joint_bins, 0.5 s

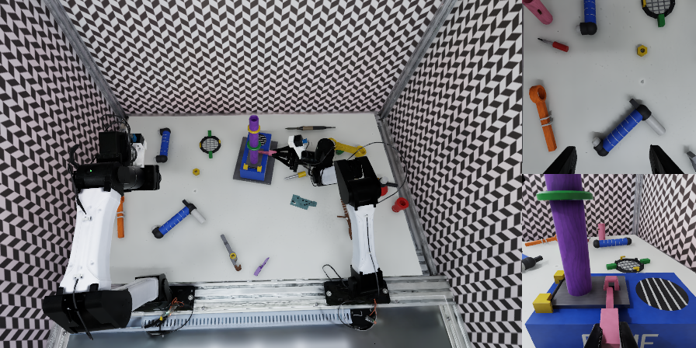R joints 9 140 75 67 -70 1, 479 -70 86, 19 98 -1, 98 -19 0, 13. L joints 4 73 79 -68 2 3, 296 321 245, 47 0 -88, 0 -100 0, 59. Camera -92 19 943, 49 -3 -87, -3 -100 2

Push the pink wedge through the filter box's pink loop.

130 129 130 127 130 128 0 128 128 128 128 128 128 162
